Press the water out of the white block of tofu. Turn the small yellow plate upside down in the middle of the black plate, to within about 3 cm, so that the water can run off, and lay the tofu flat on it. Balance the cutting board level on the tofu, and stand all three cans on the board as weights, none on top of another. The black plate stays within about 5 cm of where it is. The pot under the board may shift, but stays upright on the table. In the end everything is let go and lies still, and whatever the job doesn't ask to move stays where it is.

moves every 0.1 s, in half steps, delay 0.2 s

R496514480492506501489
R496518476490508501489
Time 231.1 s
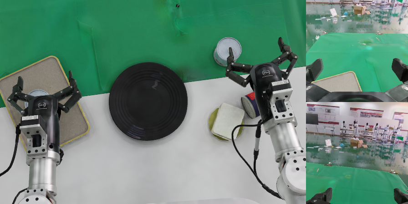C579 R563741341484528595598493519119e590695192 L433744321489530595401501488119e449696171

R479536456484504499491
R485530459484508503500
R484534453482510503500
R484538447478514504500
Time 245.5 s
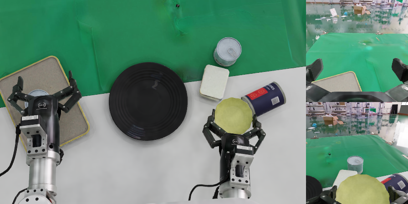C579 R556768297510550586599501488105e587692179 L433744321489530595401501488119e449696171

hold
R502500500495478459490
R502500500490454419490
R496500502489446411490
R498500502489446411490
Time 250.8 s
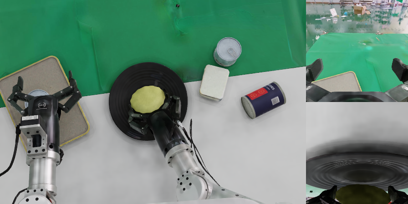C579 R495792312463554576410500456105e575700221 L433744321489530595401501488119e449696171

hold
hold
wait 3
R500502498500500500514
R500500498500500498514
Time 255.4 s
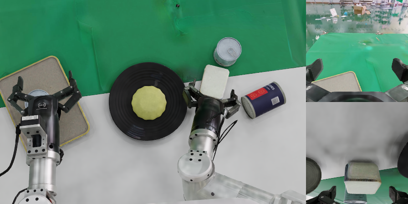C579 R546788322521562576404500527104e576699227 L433744321489530595401501488119e449696171

R508526521
R505512510500500498469
R502502504500500498469
R498500502500500500478
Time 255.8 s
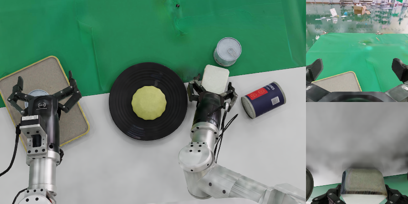C579 R548793327522562576404501527082e573699229 L433744321489530595401501488119e449696171

R500504496500500500485
R500504494500500500485
R502504494500500500485
R500484494
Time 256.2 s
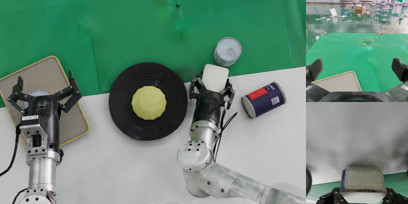C579 R547792328522561576404501527075e573699230 L433744321489530595401501488119e449696171

R500466494
R500436500
R498418502
R496446504
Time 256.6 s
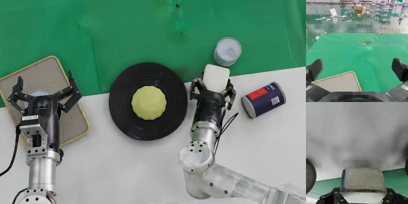C579 R548786326522562576404502527075e576698229 L433744321489530595401501488119e449696171

R494482502e509496509
Re505496508
R500494504
R500494504
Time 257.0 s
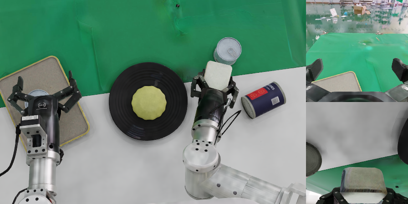C579 R548780326522562576404501527075e580697230 L433744321489530595401501488119e449696171

R502496502
R502498502
hold
hold
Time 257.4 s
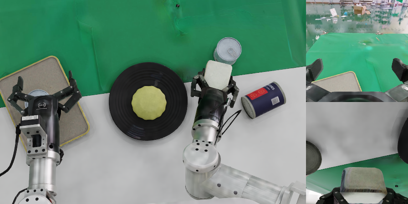C579 R548779326522561576404501527075e580697230 L433744321489530595401501488119e449696171

hold
R471500492500492500490
R441500483500484500490
R431504479498482502490
R432506475498482502490
R430506474500480500490
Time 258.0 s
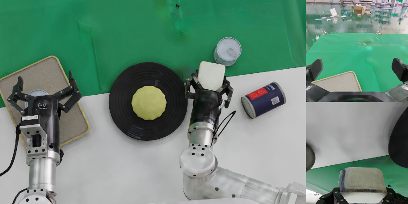C579 R539779325515561578402501519075e579698230 L433744321489530595401501488119e449696171

R432506475498480500490
R436508475498480500490
R432504477500480502490
R432506477498482502490
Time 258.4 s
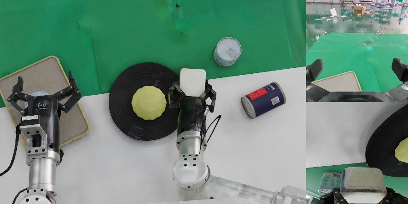C579 R527779321505561579400501505075e578698229 L433744321489530595401501488119e449696171

R434506475498482500490
R430504474500480500490
R435504479500482500490
R439506479498482500490
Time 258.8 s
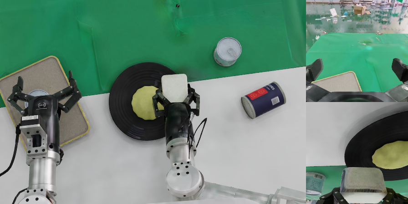C579 R512780316494561579400500492075e576699229 L433744321489530595401501488119e449696171

R443504483500484500490
R449504484500486500490e485504491
R459504487500488500490e489504489
R477506488498494500490
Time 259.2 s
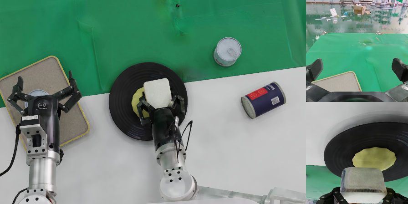C579 R501780313485561578402501480075e573699229 L433744321489530595401501488119e449696171

R489514491
R491518493
R491520493500498500490
R491518493
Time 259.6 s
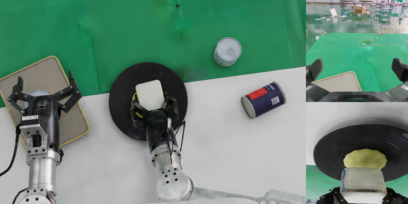C579 R498782312483561577403501478075e571699228 L433744321489530595401501488119e449696171

R492518493498498500490
R492516493
R492516493500498502490e493504483
R492512495e495504482
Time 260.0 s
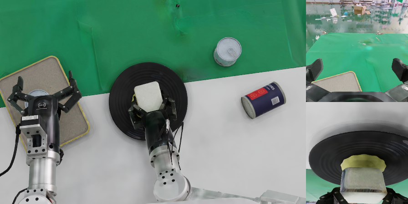C579 R497785312482561577403501477075e570700227 L433744321489530595401501488119e449696171

R501512492
R498504496
R496502496
R496502496
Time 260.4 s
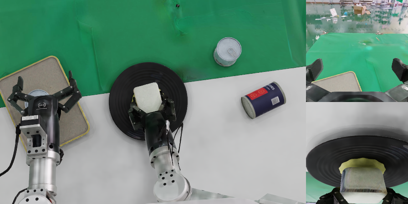C579 R496787312481561577403501476075e569700225 L433744321489530595401501488119e449696171

R498502496
hold
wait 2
R498500498498500500522
R498500498498500500522
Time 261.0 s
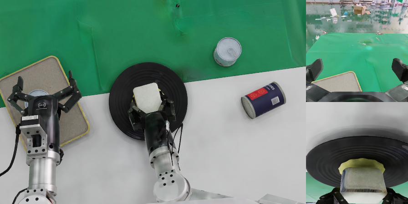C579 R496787311481561577403501476075e569700225 L433744321489530595401501488119e450696170

R507470492500500500518 L499508484497498510460
R513444483500502500506 L499514468492496519460
R514436477500504502500 L501520460490494519460e494488473
R529452484500514504507 L509520457490496523460
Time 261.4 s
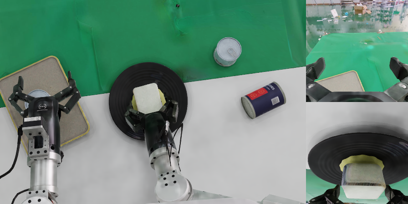C579 R498782309482562577403500477096e572700225 L431745317485532594401494486097e451695169

R555470490500524506507 L508522450490494525463
R547490490498520506505 L507518462493496517473
R553498488498522506500 L505520460491496517487
R567498491500530506500 L500522450490494527500
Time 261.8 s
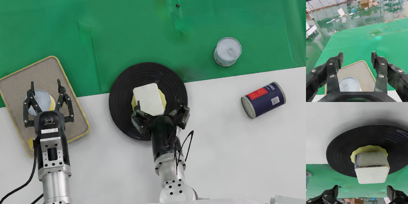C579 R506774307490561578401497489103e576700225 L432749309476534591404476484048e455694163

R547504492498520504500e498506470 L507518464493496517500
R543502491496522506500e496506472 L507526460491498517500e499492486
R563500489497532508500 L500522450490498527500e491490483
R543500491498520504500 L507522462491502517500
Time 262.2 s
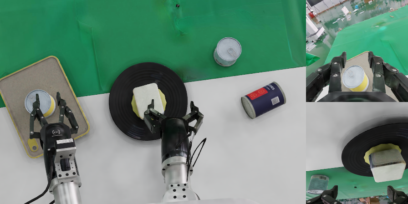C579 R517773306501561579401492508103e576700220 L431751301467534588410459482045e459692160

R543502491498520504500 L507522462493504517500
R561498493497530508500 L502522452492504529500
R571500490497534508500 L507538438486508531500
R571500490497534510500 L505534440486510531500
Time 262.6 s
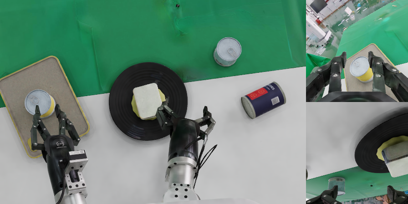C579 R528773305514562577404488527103e575701216 L432755292462533586419442487045e457691157

R569500489497534508500 L501530442488512531500
R571498490497536508500 L504530444488516529500
R569500489495536510500 L504530444488518529500
R571500490497536510500 L502528446488518529500
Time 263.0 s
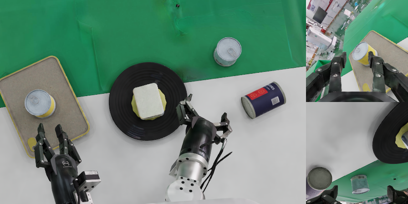C579 R543772303529564571416482550103e575701214 L432760281463532587434425499045e454688154

R571498492497536510500e491502481 L502528448488518527500
R571500488495534508500e490502479 L502528448488518527500
R545500492498520506500 L501518466491512517500
R543500491498520506500 L501520468491512517500
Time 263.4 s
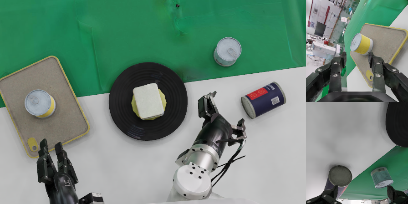C579 R558771302542567561433478570103e573702212 L433765271467531589452413513045e450685151

R561500489497530508500 L503522464492516523500
R546498496500522504500 L501522468493510515500
R544496499500520506500e489502489 L499538482493508517500
R553498494497524508500e487502487 L499548492492510523500
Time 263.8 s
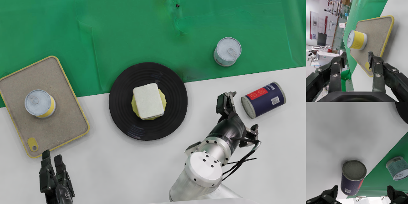C579 R568771300548569554446476580103e572702211 L433769265471532590464409521045e448685152

R547500492498522506500 L498546494492508519500
R519502493498510502500 L498536500497504514500
L500536504497502512500
L501534508497502510500
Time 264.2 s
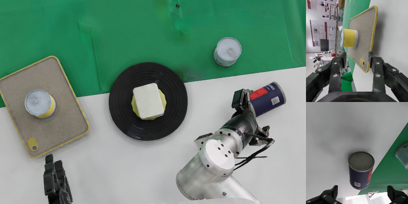C579 R576771299552571546457475587103e571702210 L432777263471532590479406527045e449688156

L501526508499502508500
Re493500489 L502522506499502508500
Re491500487 L502518504498502506500
R498504496 L502516504498502504500
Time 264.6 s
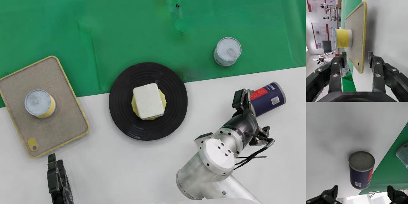C579 R576770300552571547457475587103e571702210 L432783264470531590486405528045e452693162

L502514502500502504500
L502514504500502506500
L502514504
L502508504
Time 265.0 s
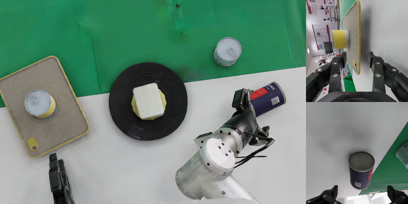C579 R576771299552572546458475587103e570702209 L432786265470531590489405529045e453695166

hold
hold
L504500500
L504498500
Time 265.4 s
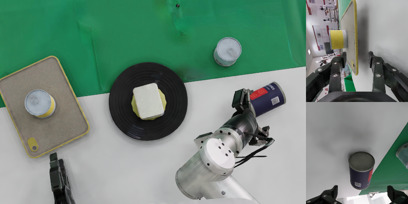C579 R576771299552572546457475587103e569702209 L432787265470531590490405529045e454696168

hold
hold
hold
hold
R509526511
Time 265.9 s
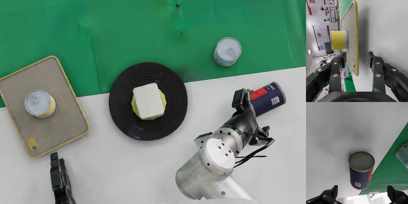C579 R576771299552572546457475587103e569702210 L432787265470531590490405529045e454696168

R516552523
R524562528502500500500 L492506523
R524560530 L482512547
R522554526500500500485 L479506559
R520546526500502500485 L484500553
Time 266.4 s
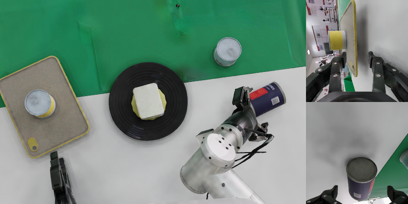C579 R579783304551572547457474586103e570702212 L430788269470531590490405530045e454697170

R517534519500502500488 L485498539
R511526515e508496529 L485496533
R505512510500500500468e508496521 L489498517500498500460
R505498510500498498469 L493496508500498502460
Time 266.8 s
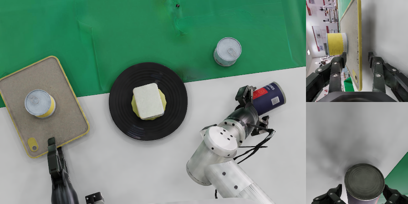C579 R581792307551573546459474587088e570702216 L429789277471531590490405530045e453698175

R500498504500500500478 L496498502500500500467
R502500500500500500484 L496498502502500500486
R502500502500500500484 L496502498500500500487
R502498502500500500484 L498504498498498500488
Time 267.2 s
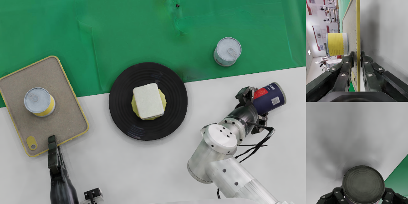C579 R582792308551572547457474587073e571701218 L428788279470530591491405529013e453698176

L498504498498500500488
R502470500 L498492498508500503490
R502442500 L498482498516500505490
R501424508 L502480500512500505489
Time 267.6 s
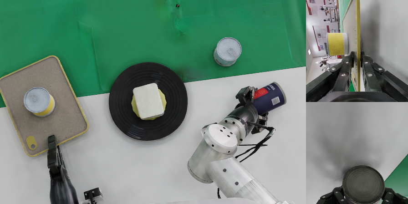C579 R582790307551573546457475587073e572701218 L427787278469528591491404527012e453699177

R499422508 L504480502506502504491
R499420508 L504474502508500503492
R499450508 L502482500506500502493
R499450508 L504480502506502502494
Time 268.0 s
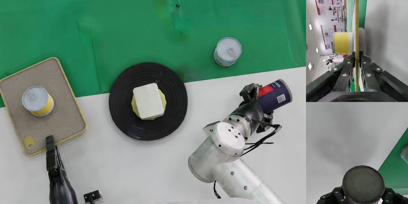C579 R582776307551573545457476587073e574701216 L427783278469521593493402520007e456700183

R502434504 L504466504510502503494
R501424508 L504460504512500503494
R499446510 L504468506510500503494
R501474510 L503458508512500503494
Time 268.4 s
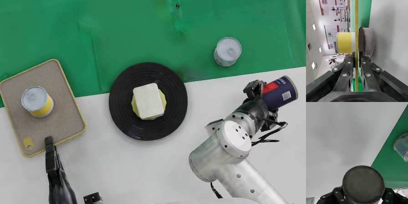C579 R582765307551573545457476587073e575701217 L427780277469518593494402517007e457700183

R501490508 L501448510514500505494
R504492506 L499444508516500505494
R502492506 L498460506512500503494
R502492506 L500466506510500503494
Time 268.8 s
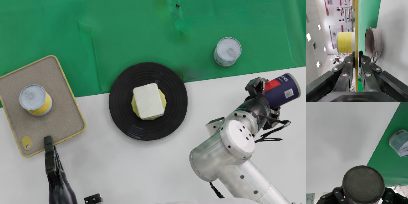C579 R582763307551573546457475587073e575701217 L428774277468511594496401511007e457700182

R502492506 L501464508510500503494
R502492506 L501464508510500503494
R502496504 L499466508510500503494
L499466508510500503494e501502510
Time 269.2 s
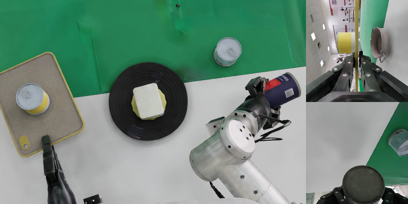C579 R582762308551573546457474587073e575701217 L428770277468508594497400508007e457700181

L499468508510500503494
L501470508510502503494
L501476508508502503494
L505482508
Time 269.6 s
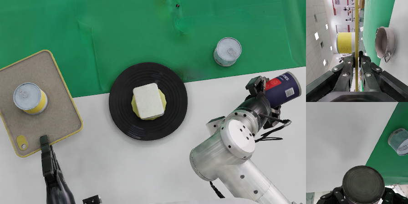C579 R582762308551572546457474587073e575701217 L427767277468505595498400504007e457700182

L505482508
L505482508
L505482508
L504488506
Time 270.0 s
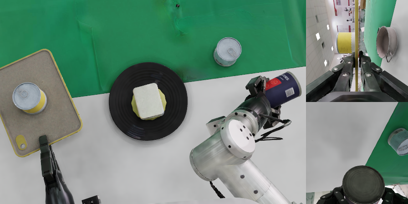C579 R582762308551572546458474587073e575701217 L427766277468503595499400503007e457700183

L502492504
L500496502
hold
hold
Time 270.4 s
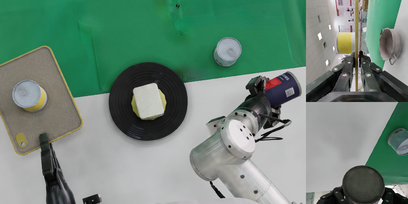C579 R582762308551572546457474587073e576701217 L428765278469502595499400502007e457700183

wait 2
R485490509507490511490
R471482518512478521490
R467480515512474525490
R469480514512476525490
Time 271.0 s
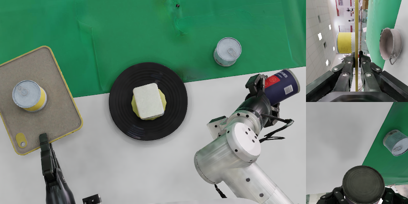C579 R578760311541573554453467582073e582699214 L428765278469502595499400502007e457700183

R469476516512476525490e598460476 L518496499
R469478516512474527490e608448484 L536494499
R473476516512474523490 L557494494502508500494e516500497
R477480512510478521490 L571494494502518500494e512502503
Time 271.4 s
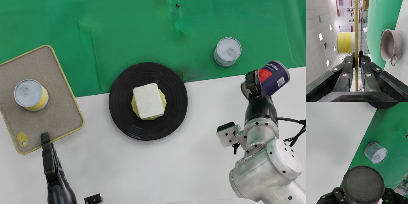C579 R571756315515574566447450568073e599693208 L431764279469501595500400501007e457700182

R483488509507486515490 L558496499502518500494
R483488509507486515490e560446507 L553496494502516500494e500500498
R473486510508482521490e571430512 L562496497500520500494
R483490507507482515490 L564496499500520500494
